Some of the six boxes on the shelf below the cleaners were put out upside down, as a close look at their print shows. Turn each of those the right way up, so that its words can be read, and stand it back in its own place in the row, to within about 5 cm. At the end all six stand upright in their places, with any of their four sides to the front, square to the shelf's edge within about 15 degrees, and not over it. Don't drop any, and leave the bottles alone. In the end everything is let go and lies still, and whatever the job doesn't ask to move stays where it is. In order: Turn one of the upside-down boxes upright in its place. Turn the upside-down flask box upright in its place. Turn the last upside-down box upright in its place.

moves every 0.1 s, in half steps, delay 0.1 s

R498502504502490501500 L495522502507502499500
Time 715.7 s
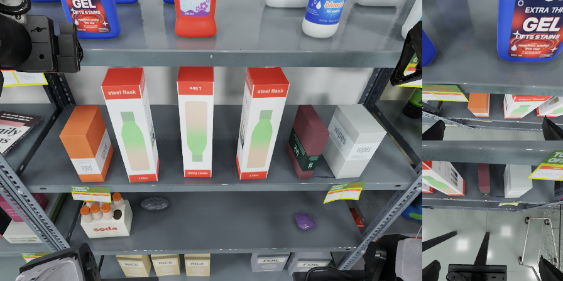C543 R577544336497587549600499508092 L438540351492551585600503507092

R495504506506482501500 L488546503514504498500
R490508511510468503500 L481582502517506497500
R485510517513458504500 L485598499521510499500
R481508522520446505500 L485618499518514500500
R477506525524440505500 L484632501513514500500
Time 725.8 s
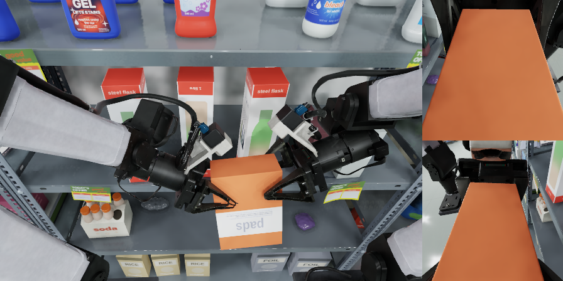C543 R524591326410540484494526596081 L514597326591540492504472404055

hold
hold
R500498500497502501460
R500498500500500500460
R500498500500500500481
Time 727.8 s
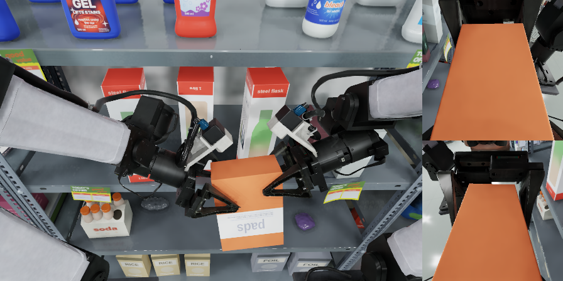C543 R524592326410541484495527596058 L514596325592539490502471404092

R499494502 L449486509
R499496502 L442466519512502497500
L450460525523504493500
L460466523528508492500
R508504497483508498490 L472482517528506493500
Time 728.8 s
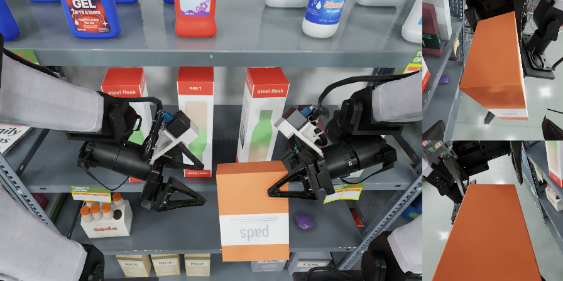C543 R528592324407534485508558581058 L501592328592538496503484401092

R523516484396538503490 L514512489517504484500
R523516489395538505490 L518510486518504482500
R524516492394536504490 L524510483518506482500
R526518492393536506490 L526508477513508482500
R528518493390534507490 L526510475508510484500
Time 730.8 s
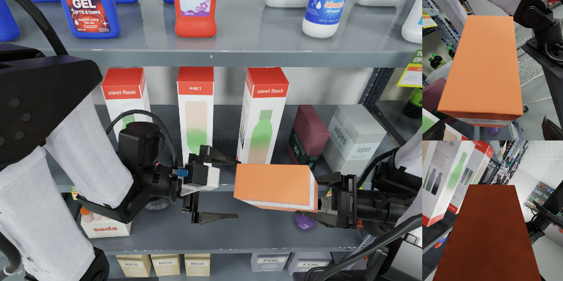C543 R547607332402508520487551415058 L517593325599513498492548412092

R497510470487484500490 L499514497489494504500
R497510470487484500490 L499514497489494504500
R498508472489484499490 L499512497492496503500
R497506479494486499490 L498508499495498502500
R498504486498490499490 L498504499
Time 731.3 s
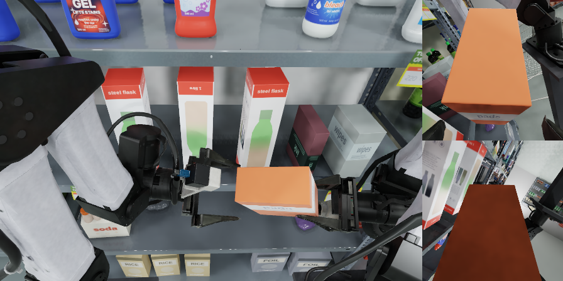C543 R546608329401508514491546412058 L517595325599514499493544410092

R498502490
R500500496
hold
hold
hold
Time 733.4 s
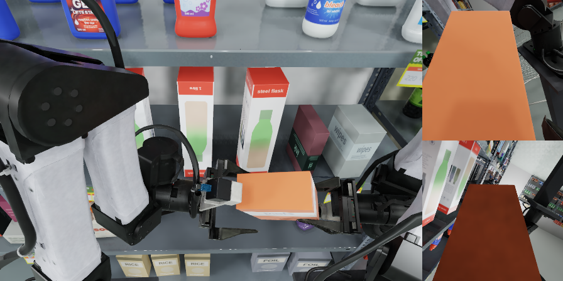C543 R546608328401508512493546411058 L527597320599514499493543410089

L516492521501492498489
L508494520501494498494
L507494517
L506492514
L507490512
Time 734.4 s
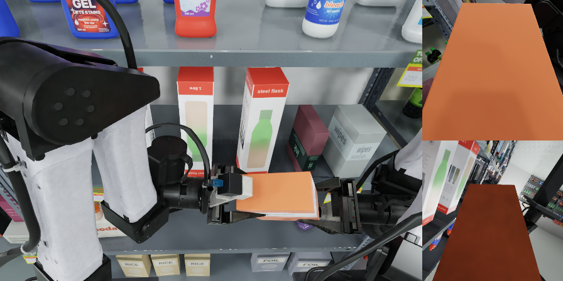C543 R546608328401508511494546411058 L528597323599514503496544410055

L501498498503502499487
hold
hold
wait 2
R498500499500502500535
R498500499500502500535
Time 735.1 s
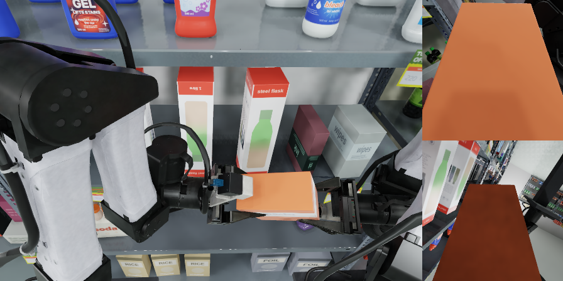C543 R546608328401508512493546411069 L528597323599514503496544410055

R498500499500500500522
R498502495
R499502493
R499502493
R515502492
R530500488
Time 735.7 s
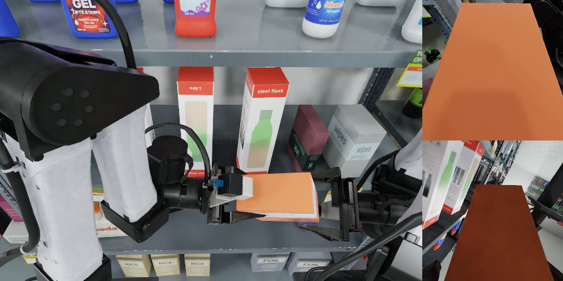C543 R547607329401508514491545411091 L528597323599514502496544410055

R553498486
R569502486504494495500
R562504486507490495500
R551504482506488496500
R531510482512484488500 L476504504493494505490
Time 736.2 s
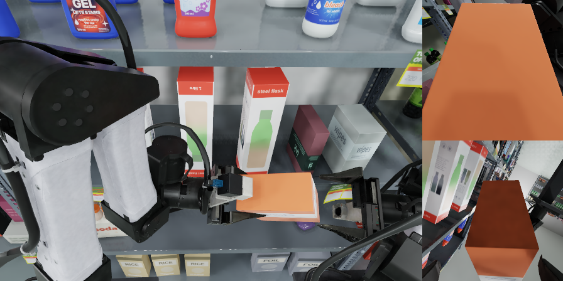C543 R558606328402508516489543410091 L528597323599514502496544410054

R519518483521484479500 L454508509486490511490
R509524486529482467500 L423506512479482512490
R506526492536480457500 L404498514482476509490
R498526495538478454500 L390502512480468506490
R492528494534476452500 L387502508479466503490
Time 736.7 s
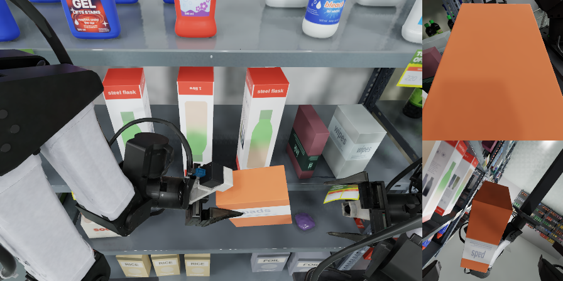C543 R560612326405529509511561421091 L511601327595527517510523403054

R488530497532474451500 L383504508476458499490
R489530499532474451500 L381500507479452497490
R491530500533474449500 L378498508483444494490
R493532501531476449500 L380498509485438495490
R496532505531476449500 L380498509487434496490
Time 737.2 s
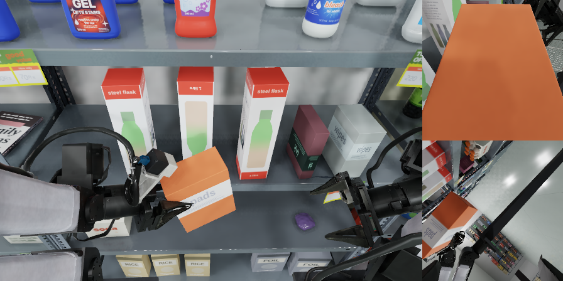C543 R558618327418557505545569443091 L485604332581536547550502413054

R497532507529478449500 L378498508488430497490
R499530511529480449500 L376494509488430501490
R501530512530482448500 L373492510488428506490
R504530515530484448500 L370488511490432511490
R507528517528486447500 L369488510491434514490
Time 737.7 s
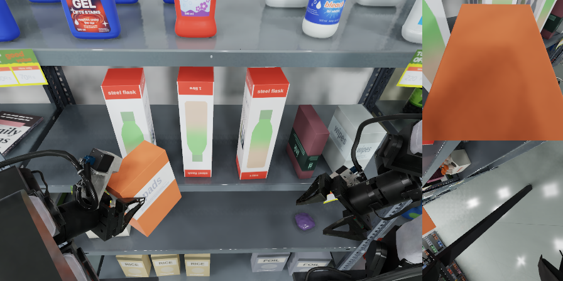C543 R556625330442580512576559471091 L458606333545545577588494453054

R510526520529490445500 L378488510490440511490
R513526524530494446500 L384492511488444507490
R516522527532498447500 L394490527489450504490
R518520527532502447500 L399492538490456502490
R519514529535506446500 L417496558492462494490
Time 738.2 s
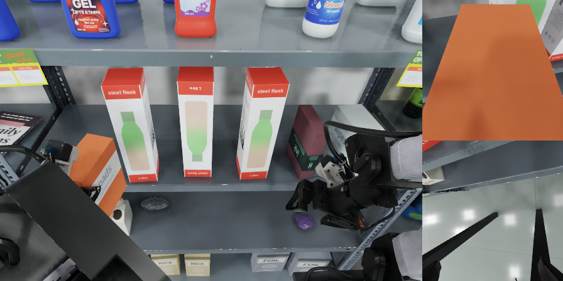C543 R555630335469591529594534493091 L434605338510552585599506485054

R522510533537508447500 L433500574494470488490
R526504534539514448500 L450506594496474485490
R530500534539516450500 L456508605499474484490
R531496533541520451500 L465512610501474485490
R533494529540522453500 L466516608502472487490
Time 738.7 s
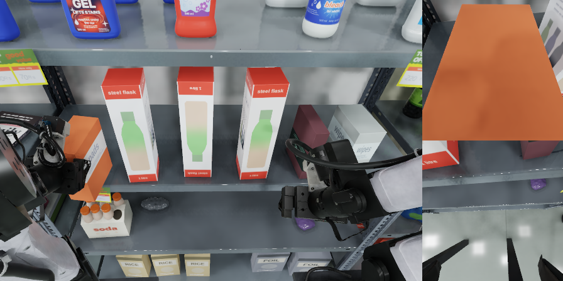C543 R554632342496583555600504501091 L425608361503551586600503495055

R534488527540524455500 L470512590498476490490
R534480525540526457500 L472508573497480492490
R531476524543526461500 L474500554499484497490
R532472522543526465500 L477498547503486499490
R530472517539524470500 L481500531503490499490
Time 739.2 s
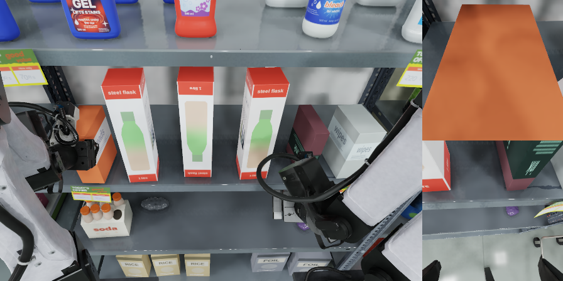C543 R555631346516568572598484493091 L423611372500553585600500500055

R529470514536522475500 L483504521503490499490
R523474511526518484500 L483500512502492501490
R522480506517514488500 L486494511502492501490
R513482504512508494500 L487490509502494501490
R507488503509506495500 L487490509502494501490
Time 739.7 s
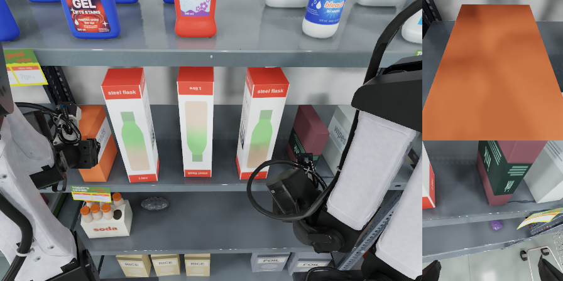C543 R558628347528556578596476484091 L423613374499553585600500502055

R505488503508504497500 L487490509502494501490
R503490504507504499500 L487488509502494501490
R503492504505504498500 L488492507
R501494503 L492496503
R499496502 L496498500
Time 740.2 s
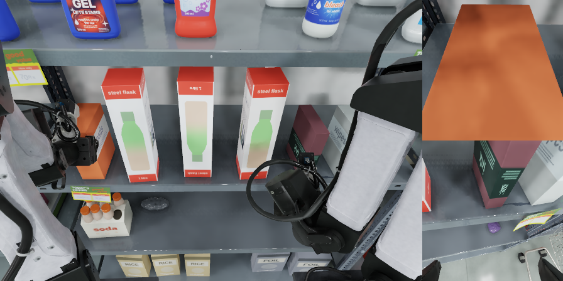C543 R559627347530554579595475481091 L421612375497553585600500504055

hold
hold
hold
hold
R496498503
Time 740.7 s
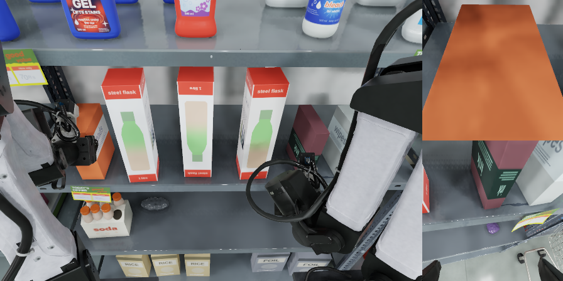C543 R559627347531554579595474481091 L421612375497553585600500504055

R496498505
R496498505
R496498505
R496498505
R496498503
hold
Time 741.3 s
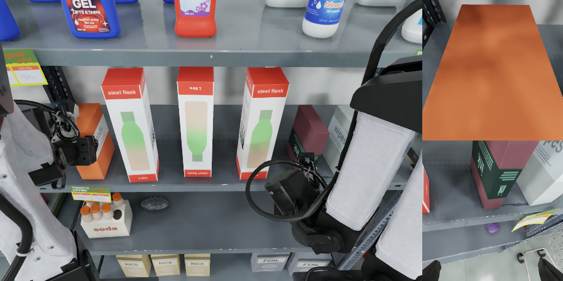C543 R559627348531554579595474481091 L421612375497553585600500504055

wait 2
L502508501
L502518501
L500518500
L503522495
L503518495496500498538
L503514495498500499538
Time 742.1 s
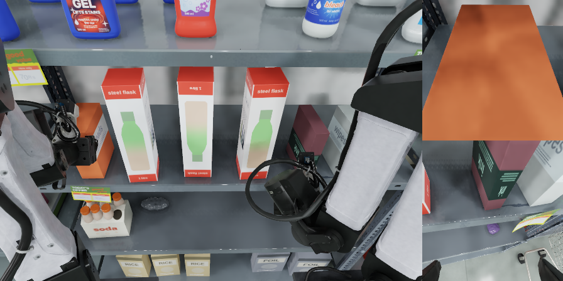C543 R559627348530553579595475481091 L421612376496551586600501504070

L503518493496500498522
L509528486492500494500
L510528485492500494500
L509526486493500497500
R503500499495496502500 L507516477493500497500
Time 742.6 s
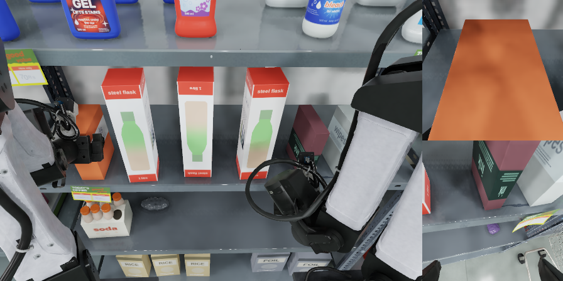C543 R559627348530553579595475481091 L420612377496550586600502504092

R505500498488494501500 L507506468495500497500
R507500495479490501500 L507496457
R511502492474486503500 L503482453
R506500496474482508500 L502476445
R502500496472478508500 L504480440
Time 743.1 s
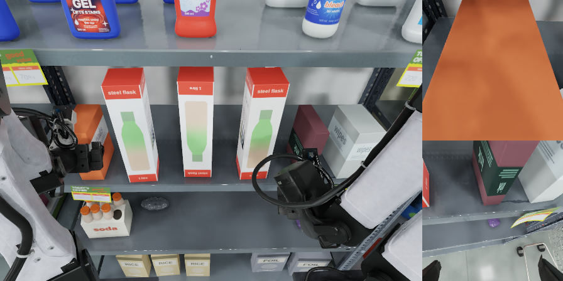C543 R561626346525564572596476488091 L421613367496553585600498506092

R500502491466474510500 L506482441
R495496493469472514500 L506482445505504504500
R488490497471470519500 L530478452503498508500
R487490494470468521500 L553472459501492512500
R486486493468466525500 L585464470506488510500
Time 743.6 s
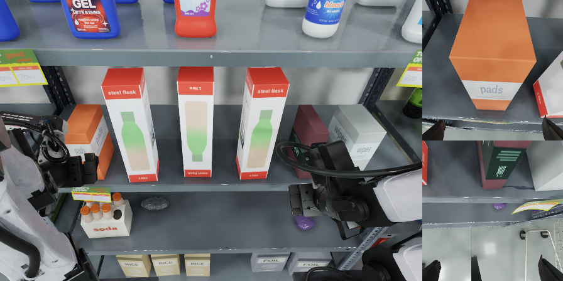C543 R565625342512582556598483503091 L429608357495551586600502505092

R484482492471464528500 L599462479508484506500
R482476491474464532500 L612462485512482494500
R481474489475464533500 L613458490516482490500
R478470490478466536500 L614454497519482485500
R480468490479468539500 L615456500517482484500
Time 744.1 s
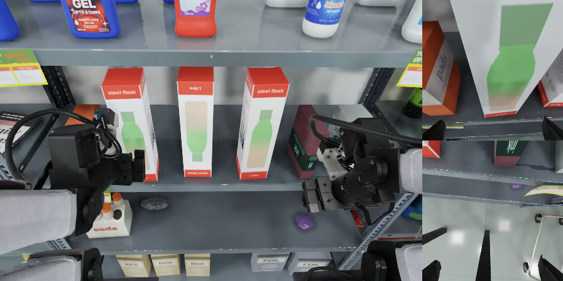C543 R566621338493592539599501516091 L459599356505543590600499495092

R481468489480470541500 L610452506516480485500
R481468489484472543500 L605436522519480487500
R481468493488474543500 L593420538526476492500
R482468496491478542500 L587424542526476497500
R483470498494480539500 L561434543524476505500
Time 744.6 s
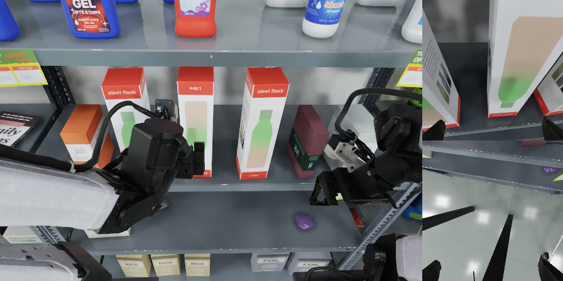C543 R565616333467592520593528524091 L488592359509537593600495492092

R487472500497484534500 L542442542523476513500
R488482506501488525500 L513458528519480511500
R489488508506492516500 L499468515514484509500
R490494506504496511500 L490478506508488506500
R494494504502498510500 L495480506506492505500
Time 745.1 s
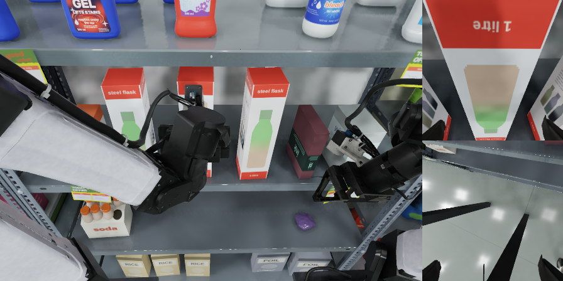C543 R564613333456588515587539529091 L493587364500529596600500500092

R496496505500500509500 L497480505505494503500
R496496505500500509500 L498482504505496503500
R496498503501500507500 L499486502
L500490500
L502492501
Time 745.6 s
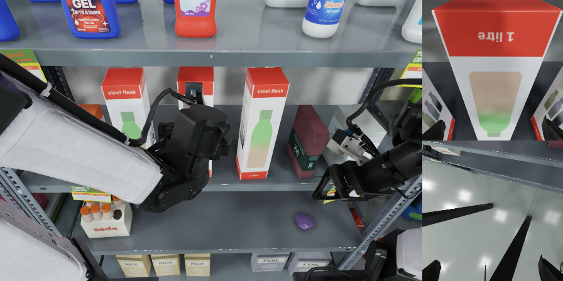C543 R564612334453587516586542529091 L493586364498527596600501502092

L502494501
hold
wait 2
L502500510504500500500
L501504521509500500500
L499516526510500503500
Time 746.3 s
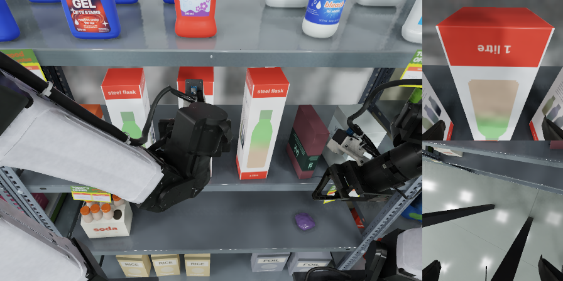C543 R564612334452586516586542529091 L495582366499520598600497502092

L494530526507500508500
L490532515499500511500
L489534504494502513500
L491524500494502508500
L491524500493502505500
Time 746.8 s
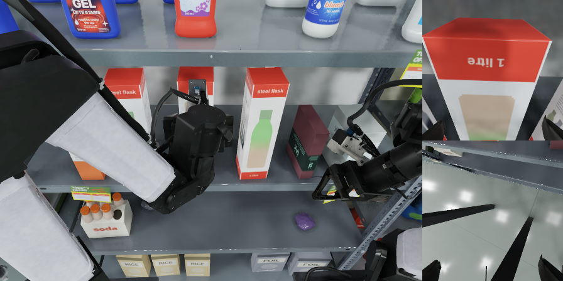C543 R564612334452586516586542529091 L495583369498516599600499502092

L492524498493502505500
L492524498494502504500
L495524497494502504500
L495520496494502504500
L496516509503500504500
